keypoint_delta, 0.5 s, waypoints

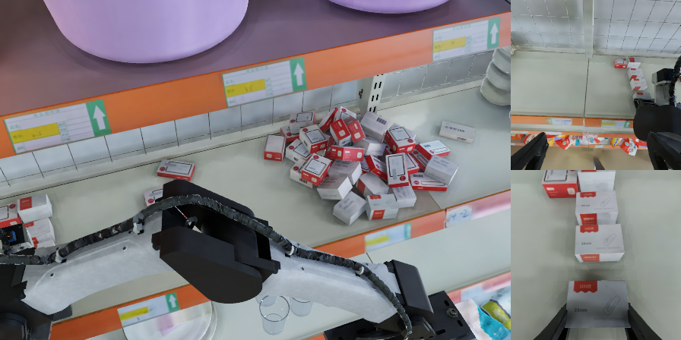R -338 708 401, -26 70 66, 94 2 34, 50. L -447 498 218, -28 53 80, 94 -4 35, 93. Camera 737, 0 73 68, 100 0 0

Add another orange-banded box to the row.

R499501504515492515495490505 L500500500
